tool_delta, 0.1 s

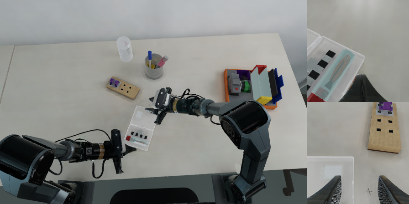R -19 812 330, -77 57 27, 32 -2 95, 44. L -88 813 137, 77 63 14, 18 0 -98, 0. Camera 860, -1 92 39, 100 1 0

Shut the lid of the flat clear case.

R502490503504501500499 L500500500
